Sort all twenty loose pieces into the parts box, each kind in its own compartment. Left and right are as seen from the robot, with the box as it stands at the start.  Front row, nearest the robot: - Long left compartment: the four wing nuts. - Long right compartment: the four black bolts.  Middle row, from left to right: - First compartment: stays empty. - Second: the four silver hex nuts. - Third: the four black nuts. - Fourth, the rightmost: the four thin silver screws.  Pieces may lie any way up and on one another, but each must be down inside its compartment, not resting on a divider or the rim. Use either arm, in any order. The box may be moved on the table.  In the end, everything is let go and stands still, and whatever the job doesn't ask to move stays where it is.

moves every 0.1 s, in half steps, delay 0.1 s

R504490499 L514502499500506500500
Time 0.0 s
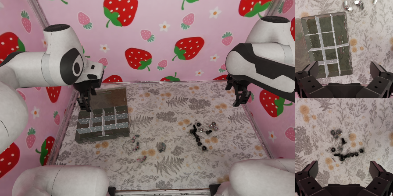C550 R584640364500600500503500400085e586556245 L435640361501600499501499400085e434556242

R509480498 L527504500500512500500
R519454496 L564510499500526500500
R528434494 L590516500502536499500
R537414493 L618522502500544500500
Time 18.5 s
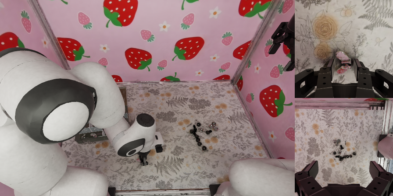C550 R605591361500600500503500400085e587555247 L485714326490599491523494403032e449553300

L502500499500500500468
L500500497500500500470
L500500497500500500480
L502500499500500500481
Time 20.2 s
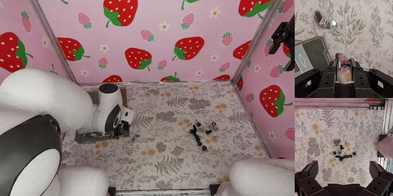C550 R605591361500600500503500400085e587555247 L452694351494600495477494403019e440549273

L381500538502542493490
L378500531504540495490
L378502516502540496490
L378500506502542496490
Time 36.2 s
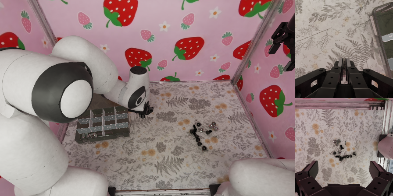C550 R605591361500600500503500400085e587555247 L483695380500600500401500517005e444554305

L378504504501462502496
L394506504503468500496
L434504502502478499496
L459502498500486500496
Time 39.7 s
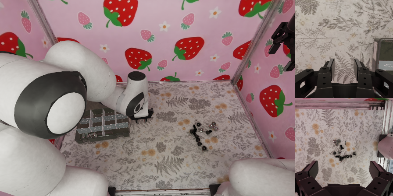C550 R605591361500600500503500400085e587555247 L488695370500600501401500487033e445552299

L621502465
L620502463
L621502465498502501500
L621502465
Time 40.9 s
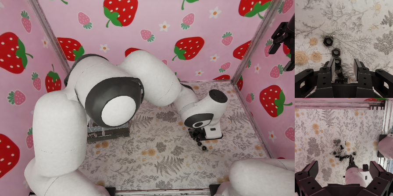C550 R605591361500600500503500400085e587555247 L561700347500600500400500491033e471567315

L512504503
L504502502
hold
hold
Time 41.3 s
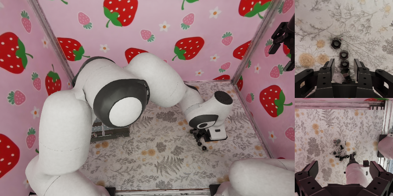C550 R605591361500600500503500400085e587555247 L564701347500600500400500491033e474570317

L501518502
L501532502500496500500
L504550499
L504554502502496499500
L504544502
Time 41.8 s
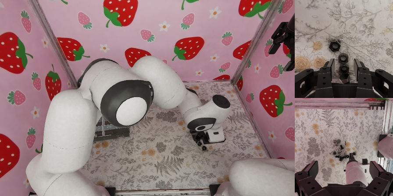C550 R605591361500600500503500400085e587555247 L564709347499600500401499489033e476573319

L504532502
L504516502
L502508503
L501504502500500500467
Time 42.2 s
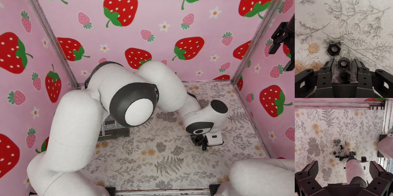C550 R605591361500600500503500400085e587555247 L564714347500600500401500488033e479576320

L501502502500500500467
L503502500500500500470
L503502500500500500479
L502502499500500500481
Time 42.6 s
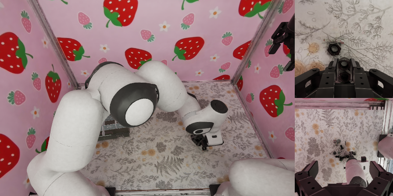C550 R605591361500600500503500400085e587555247 L564715347500600500401500488019e479576320

L500502500500500500481
L500502500500500500481
L500490500
L500476500
L491442502
L481414504
L446410511
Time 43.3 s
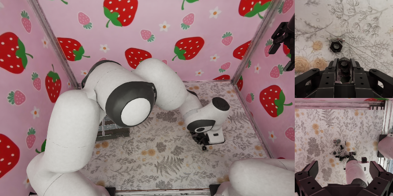C550 R605591361500600500503500400085e587555247 L564708347500600501401500488019e476573319

L422424513
L391458514
L378478514
L372496508
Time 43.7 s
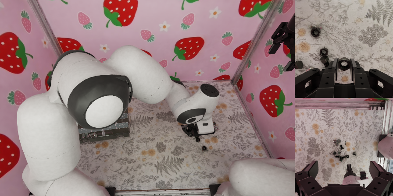C550 R605591361500600500503500400085e587555247 L547695351499600501401499488019e463561311

L375498506
L378496504
L378494504
L376496507500498497490
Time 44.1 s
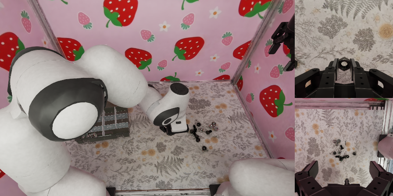C550 R605591361500600500503500400085e587555247 L521695353499600500401499488019e453554301

L376496507
L375498513
L375496516
L373498527
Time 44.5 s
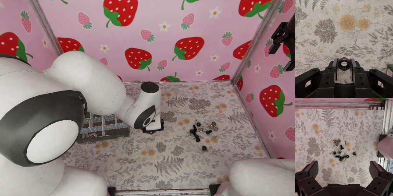C550 R605591361500600500503500400085e587555247 L495694356500600500401500487019e446550290

L372498533
L371498544
L370498549
L368498563500498500490
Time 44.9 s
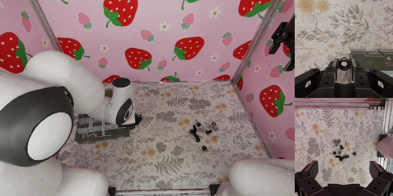C550 R605591361500600500503500400085e587555247 L468694364500600500401500486019e441549288

L369500575
L392508576
L410514567
L451526541
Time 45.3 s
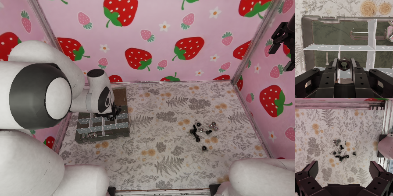C550 R605591361500600500503500400085e587555247 L442695378500600500401500485019e436551297

L472536523
L495546506
L497544502
L497528502
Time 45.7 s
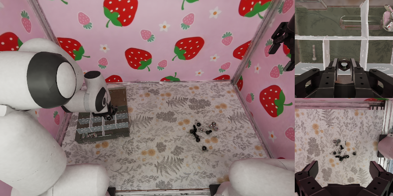C550 R605591361500600500503500400085e587555247 L437703382500600500401500486019e434554307

L498516501
L498502501501500502514
L498500501501500502505
L500498500500500500505
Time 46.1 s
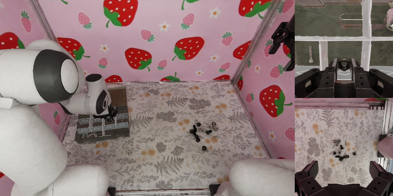C550 R605591361500600500503500400085e587555247 L437707383500600500401500486023e433555311

hold
hold
hold
hold
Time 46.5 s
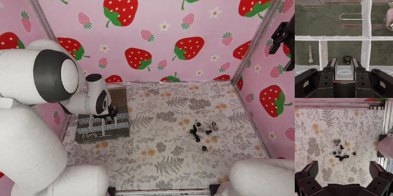C550 R605591361500600500503500400085e587555247 L437707383500600500401500486024e433555311

L500486500
L499474498
L508452497
L515440494
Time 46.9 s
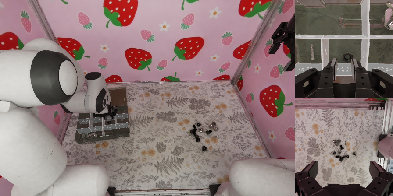C550 R605591361500600500503500400085e587555247 L437703383500600500401500486024e434554308

L546454485500502500508
L570476477500502500508
L605500470500502500507
L616500471
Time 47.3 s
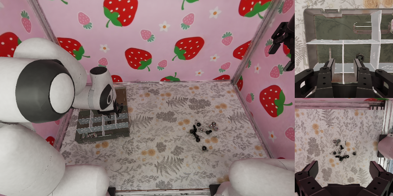C550 R605591361500600500503500400085e587555247 L448695380500600500401500488032e437551299

L620498470501502502500
L619498469
L617500470500502500500
L619500472
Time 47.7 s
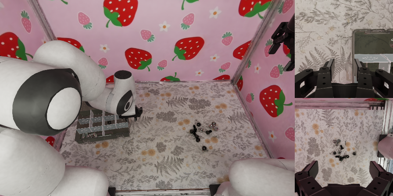C550 R605591361500600500503500400085e587555247 L474695373500600500401500490033e442551297

L620502473500502500500
L620502473
L620502473500502500500
L620502473498504501500
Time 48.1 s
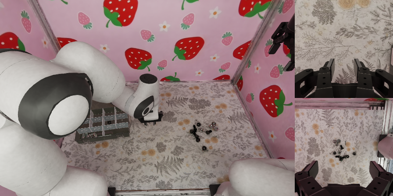C550 R605591361500600500503500400085e587555247 L500695367500600501400501492033e447553300

L620502473
L620500473501502502500
L618502474
L618504474501502502500
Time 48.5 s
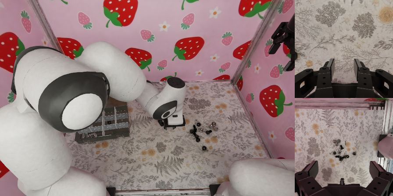C550 R605591361500600500503500400085e587555247 L526695360501600500400501495033e455557307

L619512476498504501500
L622520476
L609526479501502502500
L595528484
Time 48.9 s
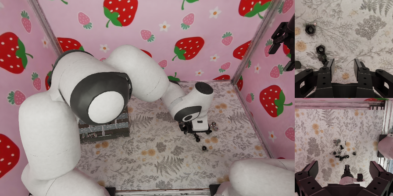C550 R605591361500600500503500400085e587555247 L551698354501600500400501497033e465564314

L561520492
L536514498
L511506504
L502502503
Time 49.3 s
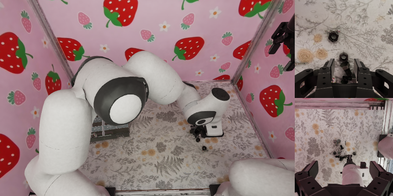C550 R605591361500600500503500400085e587555247 L563701351500600500400500498033e473570318

hold
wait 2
L500516503
L500532503
L503550500
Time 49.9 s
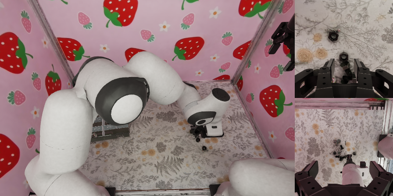C550 R605591361500600500503500400085e587555247 L563703351499600501400499498033e474571319

L504554502499502498500
L502542503
L502532503
L501516502
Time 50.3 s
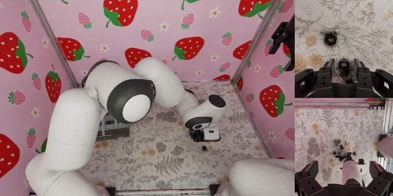C550 R605591361500600500503500400085e587555247 L563713351500600500400500498033e477576322

L503510500
L501504502500500500467
L500502503500500500467
L501502502500500500469
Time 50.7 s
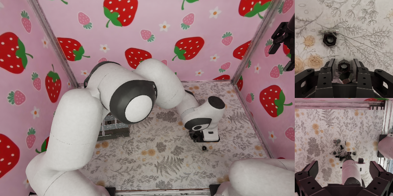C550 R605591361500600500503500400085e587555247 L563715351500600500400500499026e478577323

L501500502500500500479
L500500500500500500481
L500500500500500500481
L500488500500500500481
L500476500
L491442502
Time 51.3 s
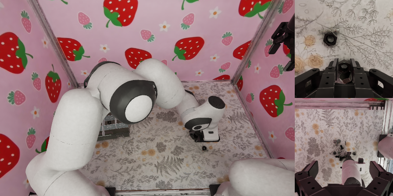C550 R605591361500600500503500400085e587555247 L564714352500600500400500498019e477576322

L481418502
L448414507500498500490
L422426508
L392460513499498498490
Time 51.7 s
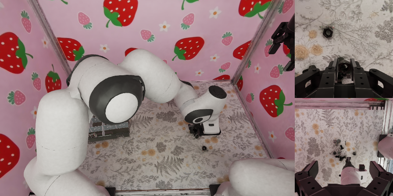C550 R605591361500600500503500400085e587555247 L557698353499600501400499498019e469567317

L380480517499496498490
L372496515
L375498516499498498490
L378496516500496497490
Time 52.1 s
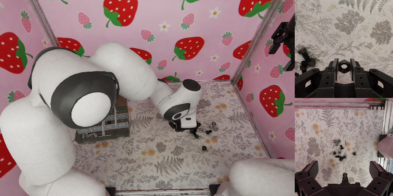C550 R605591361500600500503500400085e587555247 L532694358499600500400499495019e457558308

L378498516
L376500515500496500490
L376498517
L377498519502498499490
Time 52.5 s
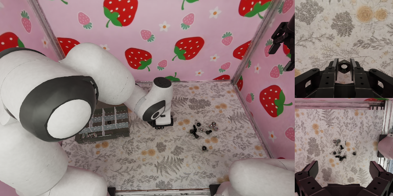C550 R605591361500600500503500400085e587555247 L506694362499600500400499492019e448553299

L376498520500496497490
L374500519
L377498522500498500490
L378498524502496499490
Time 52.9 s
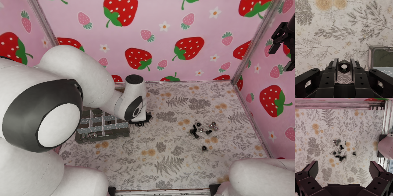C550 R605591361500600500503500400085e587555247 L480694366500600500401500490019e443550293

L375500523
L375500526502498499490
L376498525500496500490
L397504522
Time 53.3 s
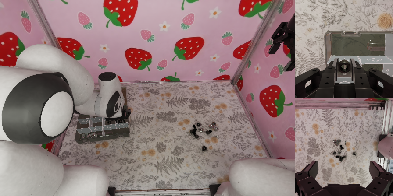C550 R605591361500600500503500400085e587555247 L453694372500600500401500487019e439550292

L416512518
L452530513500498500490
L474542509
L495546504
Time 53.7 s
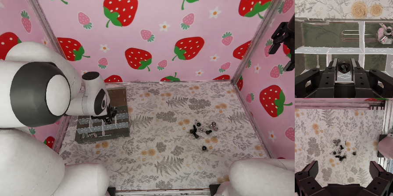C550 R605591361500600500503500400085e587555247 L438698375500600500401500485019e435551297

L500544503
L498530501
L497520502
L497506502501500502514
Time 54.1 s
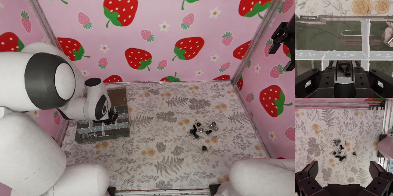C550 R605591361500600500503500400085e587555247 L438706375500600500401500485019e434553306

L498500501501500502505
L499500498500500500505
hold
hold
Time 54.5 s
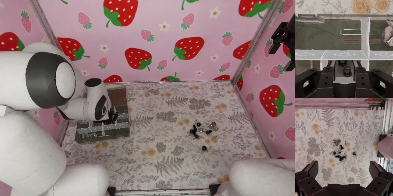C550 R605591361500600500503500400085e587555247 L438706375500600500401500486024e433553307

hold
hold
hold
hold
L500486500
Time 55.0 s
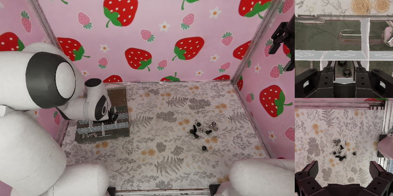C550 R605591361500600500503500400085e587555247 L438706375500600500401500485024e434553306

L500474500
L510452497
L521440494
L553454491500496500510
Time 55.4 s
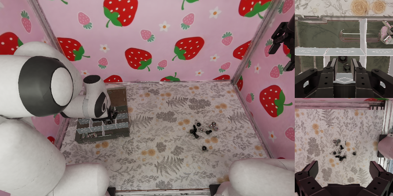C550 R605591361500600500503500400085e587555247 L439700375500600501401500485024e435551300

L579476486500492500510
L616500481500492500508
L630502483500490500500
L637502483500490500500
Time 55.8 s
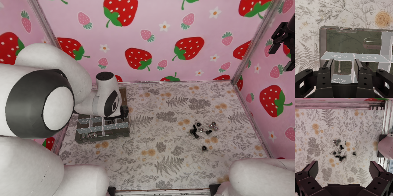C550 R605591361500600500503500400085e587555247 L457695372500600501402500481034e439550293

L635502484497490500500
L632502484498488501500
L632500487500490500500
L634502483500490500500
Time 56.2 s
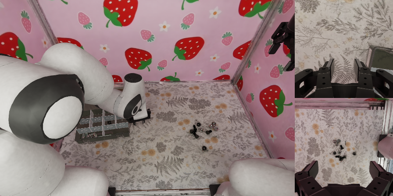C550 R605591361500600500503500400085e587555247 L485695368500600501404500473034e444551297

L632502484498490501500
L634502485500490503500
L635502487498488501500
L634504483500488500500
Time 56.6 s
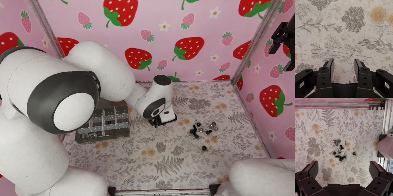C550 R605591361500600500503500400085e587555247 L514695364500600500406500466034e450555305

L632504484500490500500
L634510485501490502500
L634518485500490503500
L620528490500490503500
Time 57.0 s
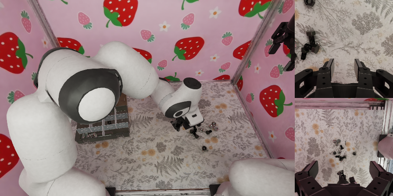C550 R605591361500600500503500400085e587555247 L542696360501600500409501459034e460562314

L606530491500492503500
L569522499
L543512501501496502500
L514504502
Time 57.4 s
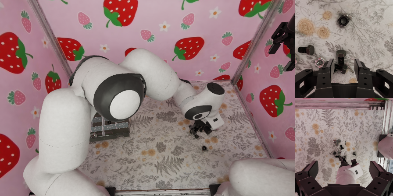C550 R605591361500600500503500400085e587555247 L561701358500600500410500455034e471571320

L504502502
hold
hold
hold
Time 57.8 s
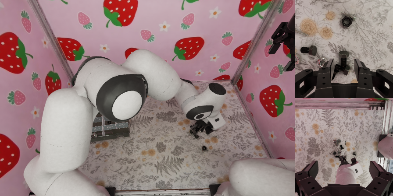C550 R605591361500600500503500400085e587555247 L562702358500600500411499455034e472572321

hold
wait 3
L500514500500502500500
L500530500500504500500
L503548500502506499500
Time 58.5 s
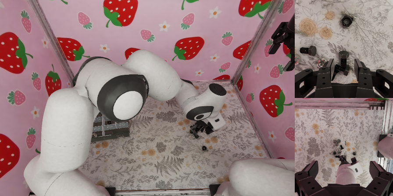C550 R605591361500600500503500400085e587555247 L562703358499600500411499455034e473573321

L504554502
L503544500
L503532500
L501514502
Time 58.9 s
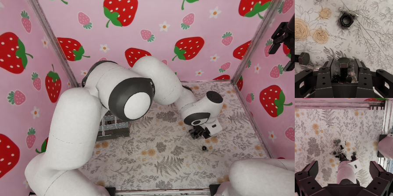C550 R605591361500600500503500400085e587555247 L562713358499600501410500457034e476578324

L501506502
L501502502499500498466
L501502502499500498466
L500500500499500498468
